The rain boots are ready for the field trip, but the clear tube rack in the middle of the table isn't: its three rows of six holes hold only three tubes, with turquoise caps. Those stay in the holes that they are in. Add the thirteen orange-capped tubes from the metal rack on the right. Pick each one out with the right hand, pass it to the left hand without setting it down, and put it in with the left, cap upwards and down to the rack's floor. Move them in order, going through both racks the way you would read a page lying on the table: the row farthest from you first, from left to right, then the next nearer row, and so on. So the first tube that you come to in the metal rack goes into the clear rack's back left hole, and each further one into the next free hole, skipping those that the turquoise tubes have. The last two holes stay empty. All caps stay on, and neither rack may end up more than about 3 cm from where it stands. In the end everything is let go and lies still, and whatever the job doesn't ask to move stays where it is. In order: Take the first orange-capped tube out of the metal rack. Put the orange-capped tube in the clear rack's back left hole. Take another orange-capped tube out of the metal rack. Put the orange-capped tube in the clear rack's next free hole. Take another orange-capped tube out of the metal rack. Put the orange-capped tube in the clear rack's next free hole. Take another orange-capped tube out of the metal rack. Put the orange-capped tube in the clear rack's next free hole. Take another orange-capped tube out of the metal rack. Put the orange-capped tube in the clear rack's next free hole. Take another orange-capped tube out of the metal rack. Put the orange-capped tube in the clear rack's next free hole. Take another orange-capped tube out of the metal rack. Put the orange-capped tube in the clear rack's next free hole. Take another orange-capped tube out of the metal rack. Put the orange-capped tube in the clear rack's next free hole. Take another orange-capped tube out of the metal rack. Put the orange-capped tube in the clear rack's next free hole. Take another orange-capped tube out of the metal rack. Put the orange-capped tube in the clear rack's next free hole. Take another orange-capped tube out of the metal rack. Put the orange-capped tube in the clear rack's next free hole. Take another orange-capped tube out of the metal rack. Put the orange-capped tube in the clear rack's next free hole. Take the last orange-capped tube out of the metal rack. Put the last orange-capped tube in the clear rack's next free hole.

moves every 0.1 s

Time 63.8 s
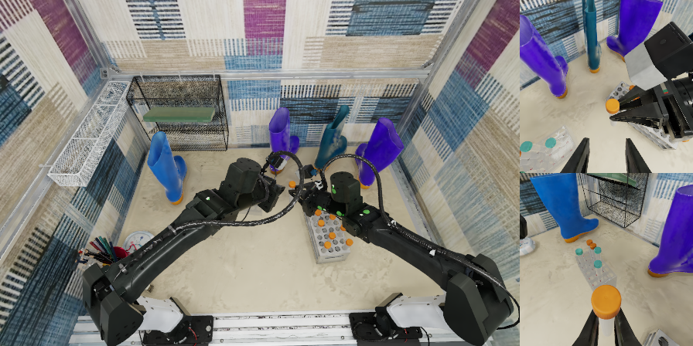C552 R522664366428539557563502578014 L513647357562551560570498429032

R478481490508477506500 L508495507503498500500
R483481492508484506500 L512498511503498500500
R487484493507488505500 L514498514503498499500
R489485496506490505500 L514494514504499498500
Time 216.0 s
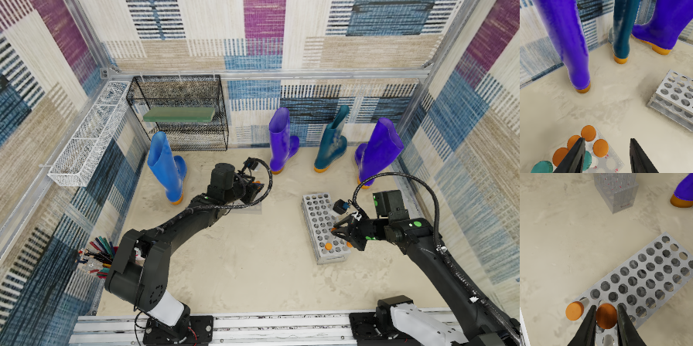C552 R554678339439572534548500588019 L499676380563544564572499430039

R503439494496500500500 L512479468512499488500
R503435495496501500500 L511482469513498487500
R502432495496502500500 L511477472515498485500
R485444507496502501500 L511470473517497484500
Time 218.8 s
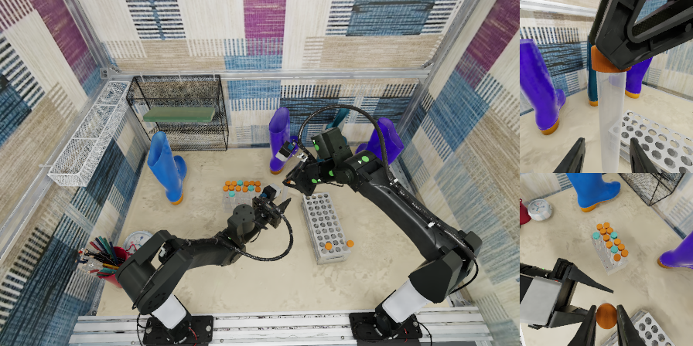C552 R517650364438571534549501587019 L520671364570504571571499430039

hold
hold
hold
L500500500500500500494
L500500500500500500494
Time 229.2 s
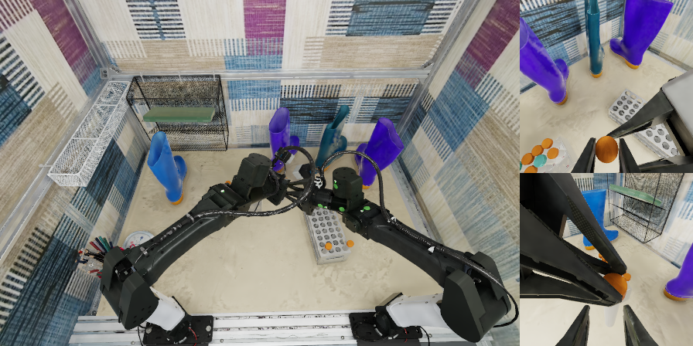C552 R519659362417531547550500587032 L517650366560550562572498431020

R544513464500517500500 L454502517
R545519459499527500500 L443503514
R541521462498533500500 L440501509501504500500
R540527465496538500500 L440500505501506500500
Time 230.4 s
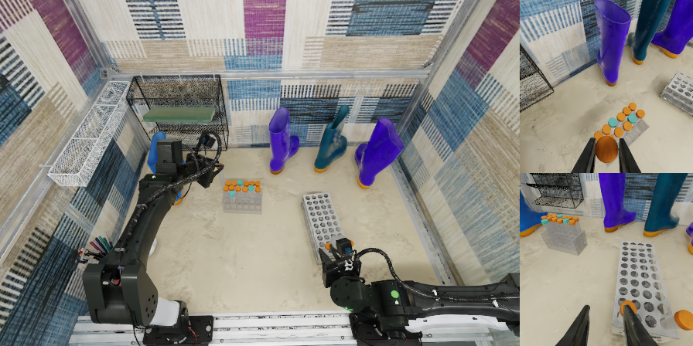C552 R546679324474535590596501527032 L467654382559549564574499433020

R525501504505515500500 L501511494499506499500
R517495505504510501500 L502507495499504499500
R512494504504507499500 L502507495499503499500
R509494503503505499500 L501507496
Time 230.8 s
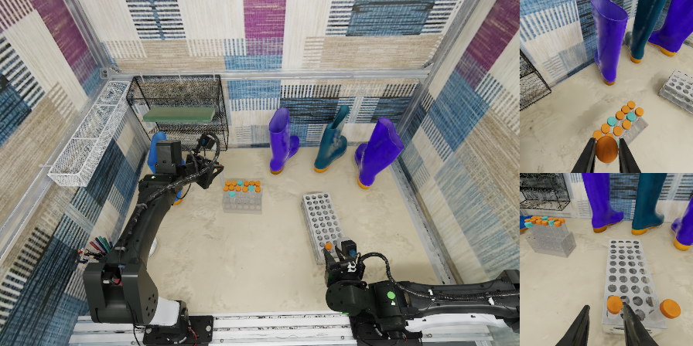C552 R550680325481533592598502520032 L468655382560549563573498432020

R508495503503504498500 L501507496
R506496502502503498500 L500505497
R504498501 L500502498
R502499501
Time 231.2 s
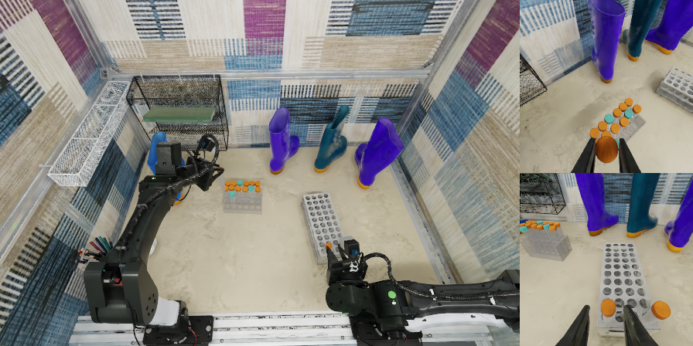C552 R552679325484532593599502517032 L468657381561550561572497430020

hold
hold
hold
hold
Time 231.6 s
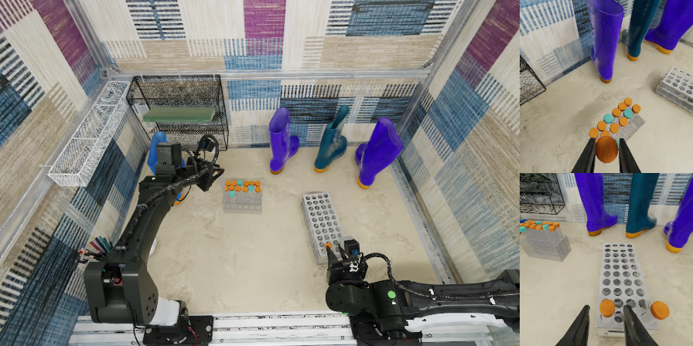C552 R552679325484531594599501516032 L468657381562550561572497430020

hold
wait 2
R497510500500499502500 L500510502502500500509
R495519500500499503500 L500521505504500500500
R496530499 L500532504503500500500
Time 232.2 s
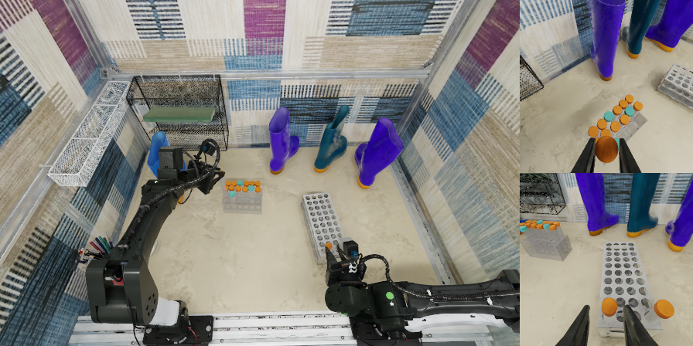C552 R551682325484531594599502517032 L468663381562550561572496430020

R496534499 L500532504503500500500
R497532500 L500524505504500500500
R497529500500499503500 L500520505504500500500
R497524500500499503500 L500517506503500500500
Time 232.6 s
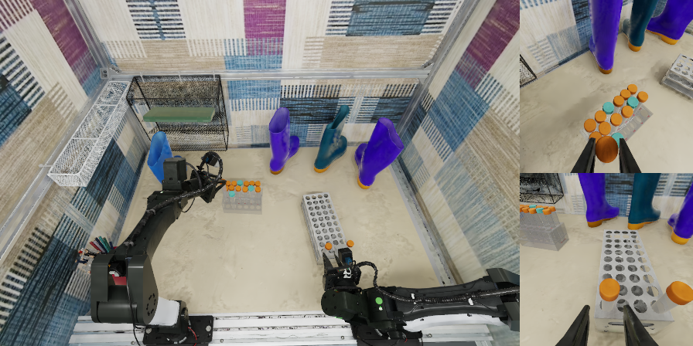C552 R551692325484531594598499517032 L468672380562549561572497430020

R496520501499499503500 L500518506
R495513504499498503500 L500521506
R495508506499498502500 L500524505
R495505508499497502500 L500523504
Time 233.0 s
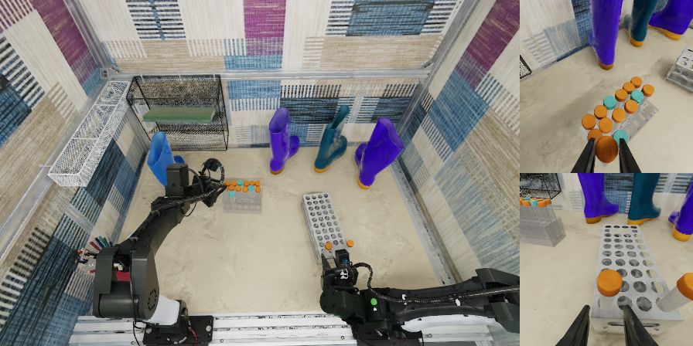C552 R551696327485531594599499516032 L468679381562549562572497430020

R493503508499497502500 L500520504
R494504507499497501500 L500515504
R494504504499496501500 L500513503
R496504503498497501500 L500511503
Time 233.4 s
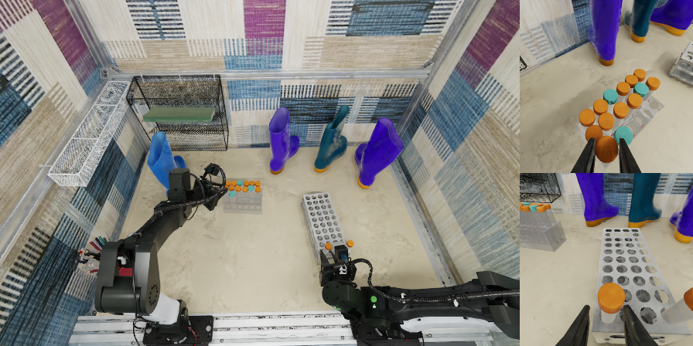C552 R550695329485530594599500516032 L468684381562548562572498430020

R498506502498497500500 L500511502
R499507502 L500511502499500500500
R499507502 L500512501
R500507502498498500500 L500512501
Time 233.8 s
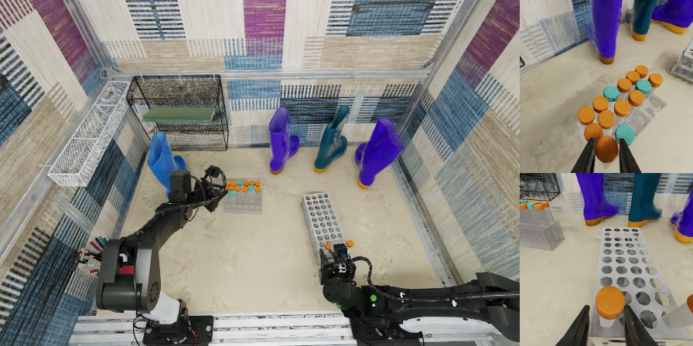C552 R551696330485531594599499516032 L468686381562548562572498430020

R499506501 L500510501
R498506499 L500507501
R498505499 L500504501
R498505499 L500504501
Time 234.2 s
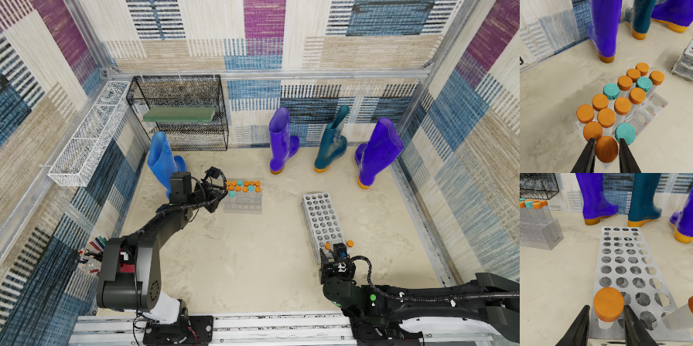C552 R551696331485531594599499516032 L468687381562548562572498430020

R498505499 L500505501
R499504499 L500505501
R500503499 L500504500
L500503500
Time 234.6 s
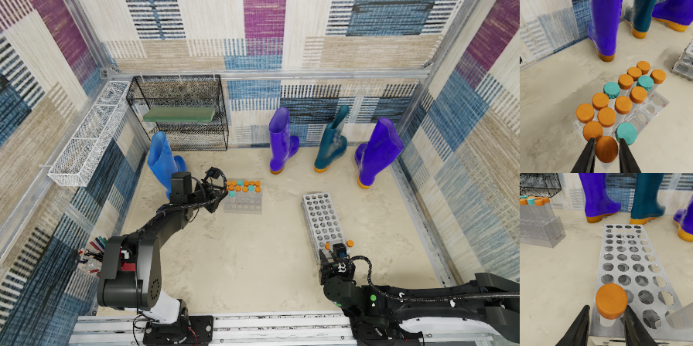C552 R550697330483532593598499518032 L468688381562549562572498430020

hold
hold
hold
hold
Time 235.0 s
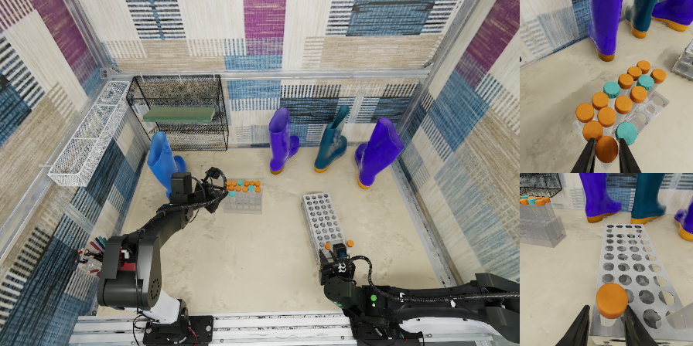C552 R550697330483532593598500518032 L468688381562549562572498430020

hold
hold
R501500500500501500494 L500500500499500500514
R501500500500501500494 L500500500499500500511
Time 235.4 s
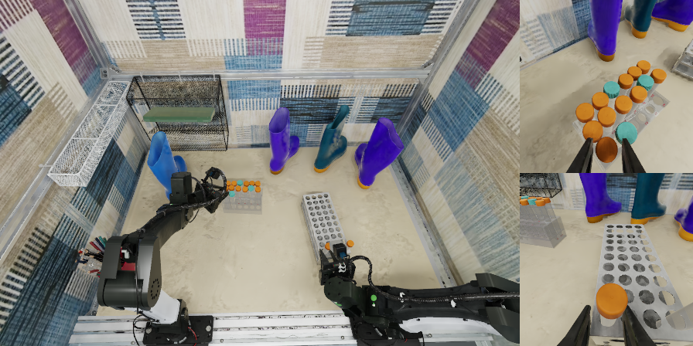C552 R550697330483532593598500518029 L468688381562549562572498430028

R501500500500501500488 L500499499499500500505
R501500500500501499488 L500498498
R501501500500501499488 L499486496497500500500
R502502500500501498490 L498475495497500500500
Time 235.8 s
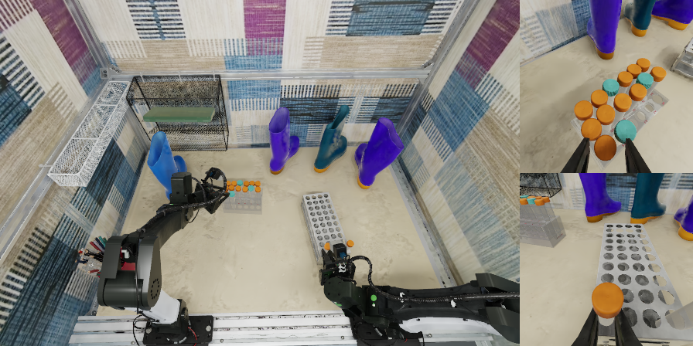C552 R550698330483533593598500518015 L468689380562551560572496430031

R503494499500501497491 L504457491498499500500
R504486499500500496492 L511443488
R503469498500500495495 L524444481501498500500
R500453497500499496495 L534454477
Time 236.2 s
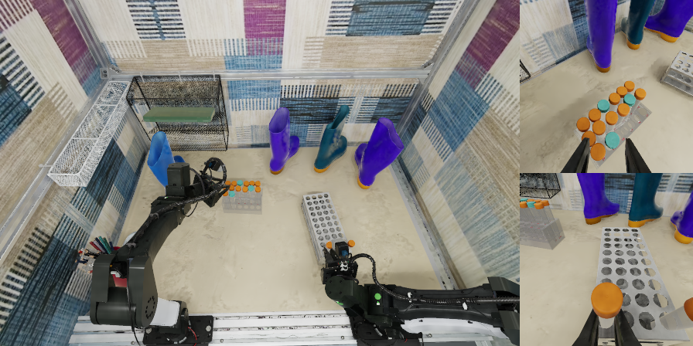C552 R551692330484533593598499518014 L472673377562548561571498429031

R496440496499492496504 L539465474497497501500
R496437494499485494500 L537468475497495501500
R494432495499474494500 L534465477498493501500
R489428495500466494500 L533462478499493501500
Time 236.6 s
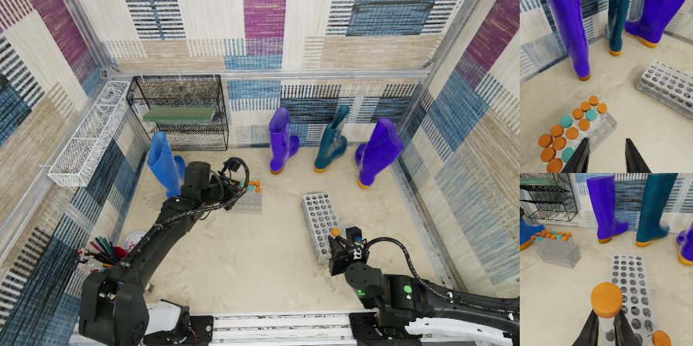C552 R551668330472530591596505528014 L487664368564550559569498427031

R472439510503461495500 L532460478499492500500
R453455520505456496500 L531461479499492500500
R435482532505454495500 L531462478499492500500
R421491536505451499500 L531461478500492500500
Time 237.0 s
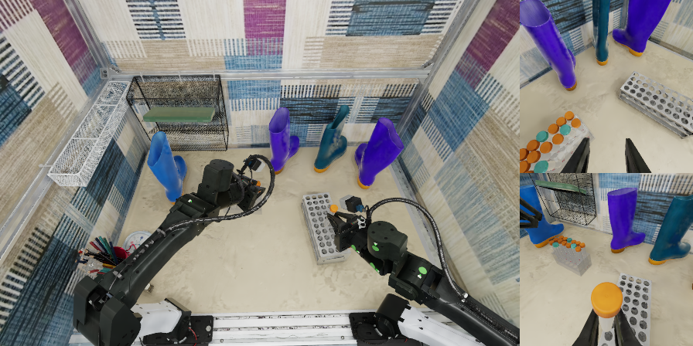C552 R546660343454536581587500550014 L501653361564550558568498427031

R416488537507451503500 L529465483500493500500
R420478539509454508500 L528471488500493500500
R433469535511461510500 L520486499499493501500
R444463531513468511500 L514496505499494501500
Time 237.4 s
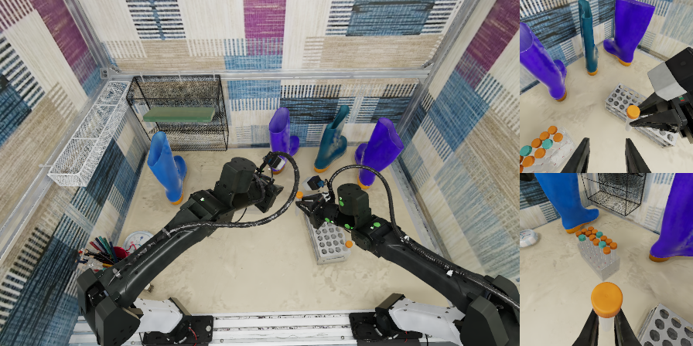C552 R526667359429542557564504577014 L512645356565549558568499426031

R459466520513476509500 L508501510499494501500
R470473513510482507500 L508501512500495500500
R482478505508487506500 L509498514502495498500
R488480502507491505500 L511497515503496498500
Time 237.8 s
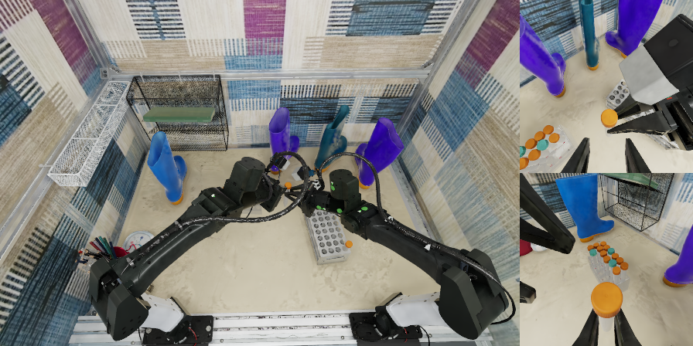C552 R519664364421537548553504585014 L515651359561553558569498428031

R491481499507493504500 L512494515504496497500
R492482500507494504500 L513493515504497497500
R493483500506495504500 L512491513504497496500
R493483501506496504500 L511488511504497496500
